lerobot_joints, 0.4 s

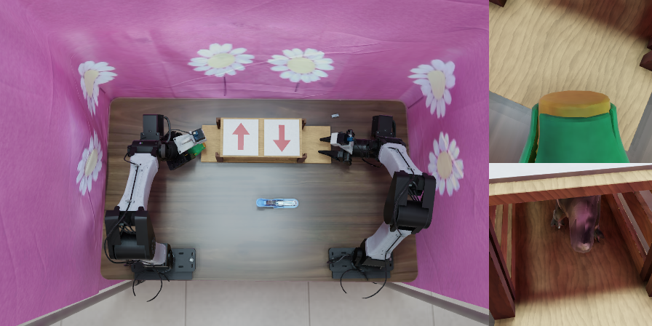R joints -7 114 61 -31 -68 -83, 353 -194 65, 15 92 -37, 99 -17 -1, 36. L joints -1 98 64 -44 28 63, 338 228 75, 18 -46 -87, -92 -39 1, 45. Camera 82 57 1314, 17 0 -99, 0 -100 0
{"right_j1.pos": -7.0, "right_j2.pos": 114.0, "right_j3.pos": 60.7, "right_j4.pos": -30.7, "right_j5.pos": -67.6, "right_j6.pos": -83.3, "right_grip.pos": 39, "left_j1.pos": -1.0, "left_j2.pos": 97.8, "left_j3.pos": 63.6, "left_j4.pos": -43.7, "left_j5.pos": 27.5, "left_j6.pos": 63.1, "left_grip.pos": 47}

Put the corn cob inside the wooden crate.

{"right_j1.pos": -7.0, "right_j2.pos": 114.0, "right_j3.pos": 60.7, "right_j4.pos": -30.7, "right_j5.pos": -67.6, "right_j6.pos": -83.3, "right_grip.pos": 38, "left_j1.pos": -2.8, "left_j2.pos": 112.2, "left_j3.pos": 78.9, "left_j4.pos": -53.6, "left_j5.pos": 34.5, "left_j6.pos": 83.2, "left_grip.pos": 0}
